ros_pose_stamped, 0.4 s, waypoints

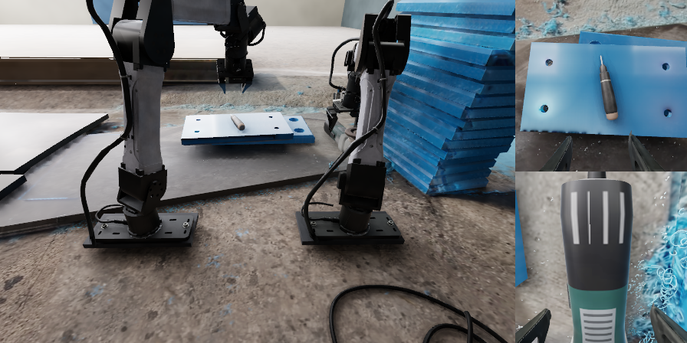R 437 -338 61, 16 2 -99, 13 -99 0, 90. L 401 48 204, 54 9 -84, 15 -99 -1, 51. Camera -420 2 427, 84 -3 -54, -3 -100 2
right_pose: {position: {x: 0.4374, y: -0.3383, z: 0.0609}, orientation: {x: -0.995, y: -0.066, z: -0.079, w: 0.003}}
right_gripper: {position: 0.0901}
left_pose: {position: {x: 0.4013, y: 0.0482, z: 0.2040}, orientation: {x: -0.956, y: -0.072, z: -0.283, w: 0.024}}
left_gripper: {position: 0.0513}

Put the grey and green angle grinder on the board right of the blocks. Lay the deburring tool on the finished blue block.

right_pose: {position: {x: 0.4229, y: -0.3359, z: 0.0580}, orientation: {x: -0.997, y: -0.065, z: -0.044, w: 0.012}}
right_gripper: {position: 0.0914}
left_pose: {position: {x: 0.4013, y: 0.0482, z: 0.2040}, orientation: {x: -0.956, y: -0.071, z: -0.283, w: 0.023}}
left_gripper: {position: 0.0522}
